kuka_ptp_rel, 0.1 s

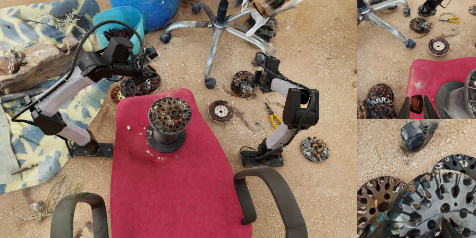R joints 1 96 55 -8 9 12, 432 -441 98, 65 -14 -74, -24 -97 -3, 60. L joints -51 83 98 -55 9 13, 229 103 363, 37 -69 -62, -91 -41 -7, 15. Camera -294 -22 1043, 43 2 -90, 5 -100 0

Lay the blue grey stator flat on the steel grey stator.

R: PTP_REL {A1 -1.53, A2 2.39, A3 3.72, A4 -2.88, A5 0.05, A6 -1.57}
R: GRIP(21.1)
L: PTP_REL {A1 4.11, A2 0.85, A3 -0.81, A4 2.34, A5 0.88, A6 0.45}
L: GRIP(0.0)
